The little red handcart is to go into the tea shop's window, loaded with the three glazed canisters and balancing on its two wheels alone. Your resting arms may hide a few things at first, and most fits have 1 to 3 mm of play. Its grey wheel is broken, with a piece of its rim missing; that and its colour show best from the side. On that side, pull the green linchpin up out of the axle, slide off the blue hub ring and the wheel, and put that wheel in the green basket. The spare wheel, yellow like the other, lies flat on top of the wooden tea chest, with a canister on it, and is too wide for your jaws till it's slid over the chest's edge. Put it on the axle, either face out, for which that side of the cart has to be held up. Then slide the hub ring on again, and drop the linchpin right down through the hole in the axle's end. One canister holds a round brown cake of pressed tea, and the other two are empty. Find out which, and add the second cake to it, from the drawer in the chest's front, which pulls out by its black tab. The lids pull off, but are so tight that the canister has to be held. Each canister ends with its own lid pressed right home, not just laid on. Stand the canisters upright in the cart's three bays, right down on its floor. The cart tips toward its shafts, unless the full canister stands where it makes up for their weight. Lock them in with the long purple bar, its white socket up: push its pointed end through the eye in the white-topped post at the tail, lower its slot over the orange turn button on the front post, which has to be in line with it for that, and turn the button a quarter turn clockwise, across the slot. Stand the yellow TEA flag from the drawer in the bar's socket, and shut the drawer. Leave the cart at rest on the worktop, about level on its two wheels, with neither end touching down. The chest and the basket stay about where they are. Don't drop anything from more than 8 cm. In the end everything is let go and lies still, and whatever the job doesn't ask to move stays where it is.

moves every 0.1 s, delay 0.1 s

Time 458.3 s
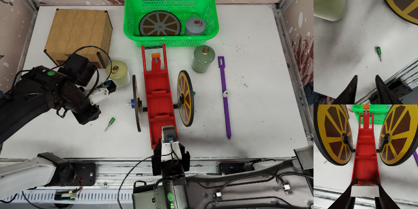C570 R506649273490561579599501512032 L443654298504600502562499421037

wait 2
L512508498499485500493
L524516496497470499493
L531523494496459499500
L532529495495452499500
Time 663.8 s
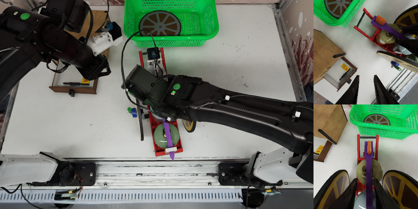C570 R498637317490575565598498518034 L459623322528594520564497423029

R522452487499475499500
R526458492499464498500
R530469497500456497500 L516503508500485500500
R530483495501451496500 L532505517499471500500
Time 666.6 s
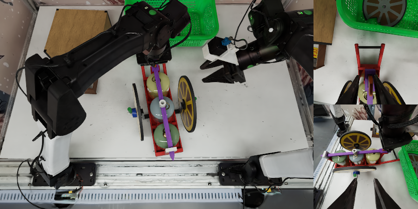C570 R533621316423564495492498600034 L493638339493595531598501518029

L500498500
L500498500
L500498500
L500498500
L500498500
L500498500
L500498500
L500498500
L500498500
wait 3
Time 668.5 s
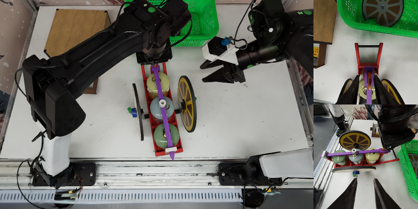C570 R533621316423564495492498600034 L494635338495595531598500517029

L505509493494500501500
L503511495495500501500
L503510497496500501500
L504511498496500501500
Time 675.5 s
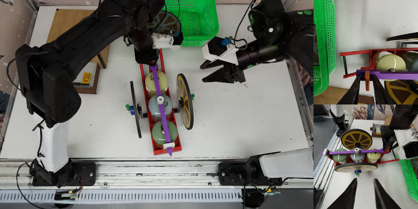C570 R533621316423564495492498600034 L494641342524597502514499401026

L498476498500501496500
L488462498
L465471496499502503500
L445488492496504508500
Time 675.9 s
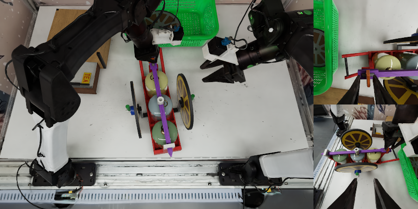C570 R533621316423564495492498600034 L494635343528596502513499401026

L430509487492506513500
L425522485490507516500
L425527485490509517500
L425526485491510517500
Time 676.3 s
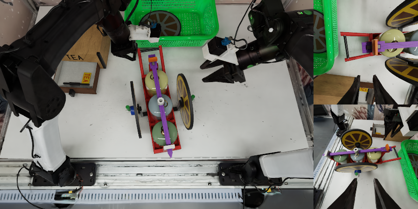C570 R533621316423564495492498600034 L475636343521598496511494401026

L426522486492511516500
L425520487493511516500
L425520487493511517500
L424520486492511517500
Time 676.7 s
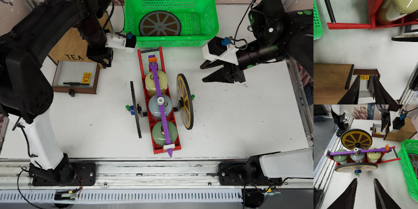C570 R533621316423564495492498600034 L453644342509599488506488401026

L427520487492511517500
L429519487492511516500
L439517488492511515500
L448515489492510513500
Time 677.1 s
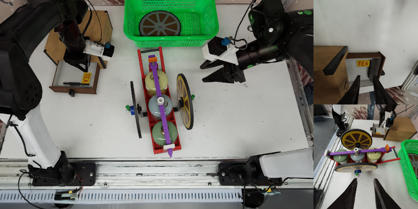C570 R533621316423564495492498600034 L432650340496598482502482402026

L467511490493508510500
L481509490493506507500
L491509489493504506500
L494509489493503505500
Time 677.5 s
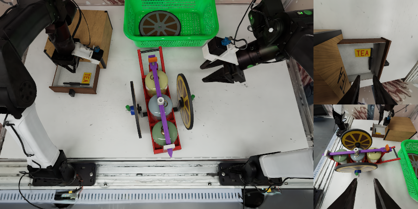C570 R533621316423564495492498600034 L423651340489598482498482402026

L494509489493502504500
L495509488493502504500
L496508489493501503500
L498507490494501502500
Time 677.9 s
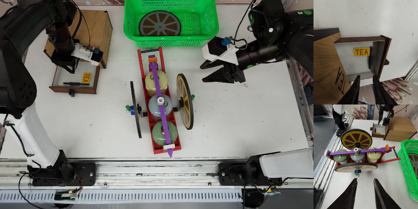C570 R533621316423564495492498600034 L422651340487598482496481402026

L499504493496500501500
L500501495
L500499498
hold
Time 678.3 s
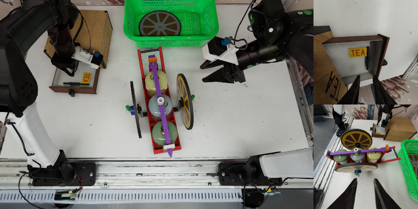C570 R533621316423564495492498600034 L421653338485596477496476403026

hold
hold
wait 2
L499512497
L497522494
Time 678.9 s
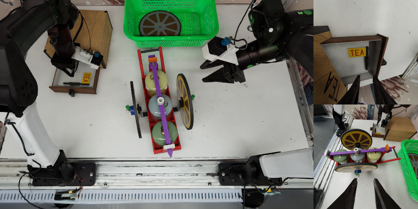C570 R533621316423564495492498600034 L421653338485596477496476403026

L497525494
L497521500504500500500
L496516506506500500500
L496515506506500500500
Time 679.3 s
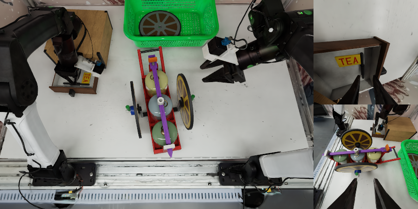C570 R533621316423564495492498600034 L421661333485595472496471404026

L495511506506500500500
L495509507505500500500
L495507507505500500500
L496507506505500500500
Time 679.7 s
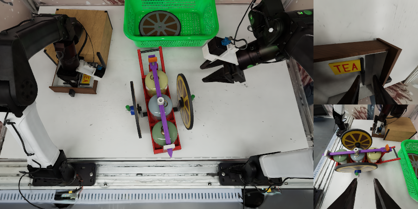C570 R533621316423564495492498600034 L420665332485595473496473404026

L496509504504500500500
L496509503503500500500
L495506505504500500500
L496504505503500500500
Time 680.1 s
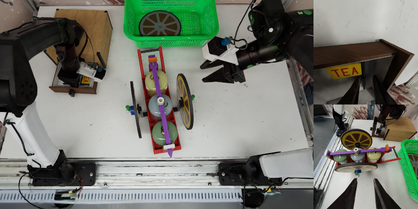C570 R533621316423564495492498600034 L420668332485596474496474404026

L496503505503500500500
L496503505503499500500
L496503505503499500500
L496503505503499500500
L496503505503499500500
L496503505503499500500
L496503505503499500500
L496502504503499500474
L496501503503499500474
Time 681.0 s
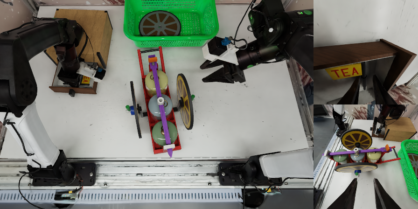C570 R533621316423564495492498600034 L420668332485596475496474404026

L497500502502500501490
L497500502502500501491
L497500502502500500491
L498500502
L498500502
L498500502
L498483502
L498465503
L500448501507497501491
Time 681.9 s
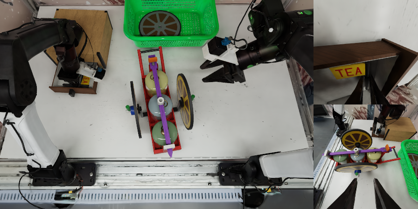C570 R533621316423564495492498600034 L420668332485596475496474403010

L502433500512494502491
L506428490524487505491
L510430483533481506491
L512438477539476507491
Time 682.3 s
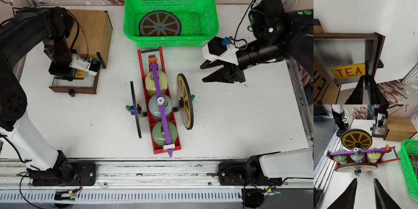C570 R533621316423564495492498600034 L419652331484598487503487401010

L513442483543474507491
L511445490546471507491
L510446493548470506491
L513445493549468503491
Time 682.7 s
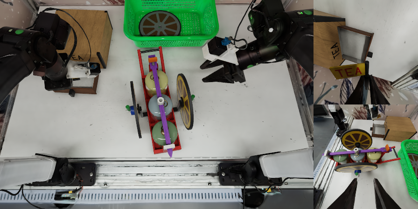C570 R533621316423564495492498600034 L424635320476595521520526405010

L514443492550467500491
L523444492551466494491
L529447490551466488491
L539454488548468479491
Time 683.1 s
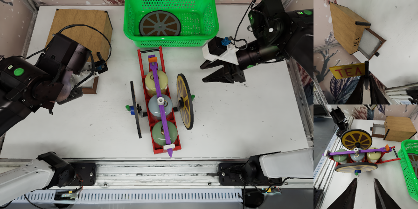C570 R533621316423564495492498600034 L434621314467578553536563431010

L545457489546470472491
L552460493544474465491
L558463496542478460491
L561466496540482457491
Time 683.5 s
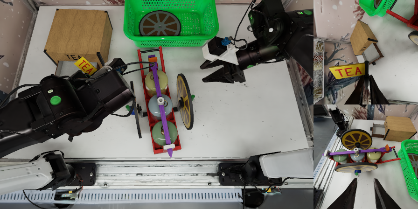C570 R533621316423564495492498600034 L450614308468563571555573460010

L563467496539485455491
L566466496539487454491
L568465496539488453491
L571467496538490453491
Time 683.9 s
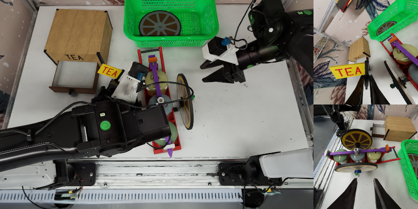C570 R533621316423564495492498600034 L473611304480545587583556490010

L571469495538491452491
L558486497531495458491
L545501499525498464491
L526509501517500473491
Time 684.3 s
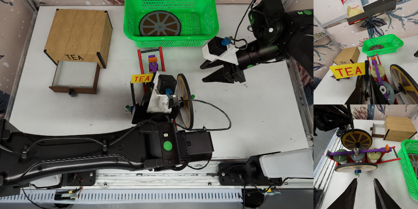C570 R533621316423564495492498600034 L495611302487525596597524507010

L520512501513501479491
L515514501510500486491
L512514500508500490491
L510505500507500493491
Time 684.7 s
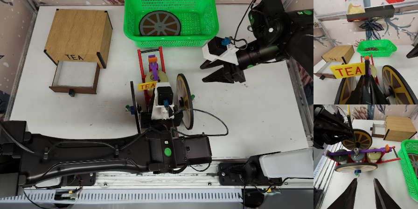C570 R533621316423564495492498600034 L499620302491520598599508508010

L506498499506500494491
L505491499506500495491
L504489499506500496491
L503490499506500497491
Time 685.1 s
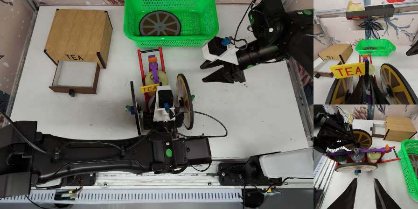C570 R533621316423564495492498600034 L500623302492519598600504507010

L502490499506500498491
L502490499505500498491
L501492499503500499491
L500494499
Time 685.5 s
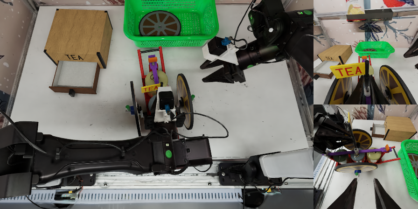C570 R533621316423564495492498600034 L501622302492515599600503507010

L499496500
L500497500
L500498500
L500498500
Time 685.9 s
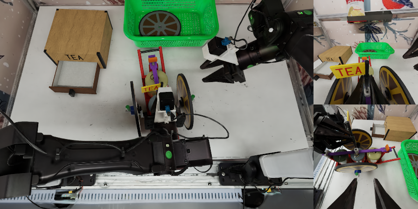C570 R533621316423564495492498600034 L501621302492514599600503508010

L500498500
L500498500
L500498500
L500498500
L500498500
L501498500
hold
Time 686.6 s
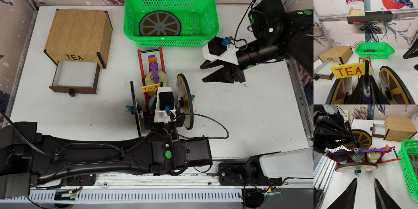C570 R533621316423564495492498600034 L501621302492514599600503508010

hold
hold
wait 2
L501503499
L502504499
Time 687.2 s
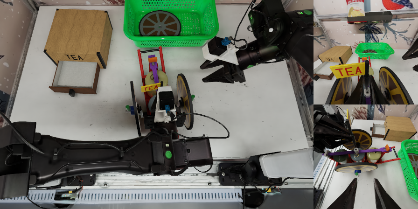C570 R533621316423564495492498600034 L501620302492514599600502508010

L502507499
L502511499
L502514499
L502517499
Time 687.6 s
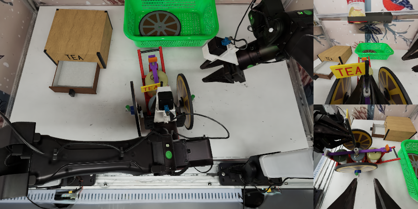C570 R533621316423564495492498600034 L501620302492514599600500508010

L502518500
L501521500499500503491
L501524500499500504491
L500525500499500505491
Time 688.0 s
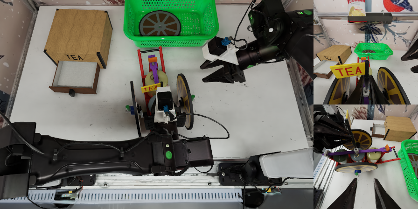C570 R533621316423564495492498600034 L501620302493514599600498508010

L500526500499500505491
L500526500499500504491
L500525500499500504491
L499522500499500504491
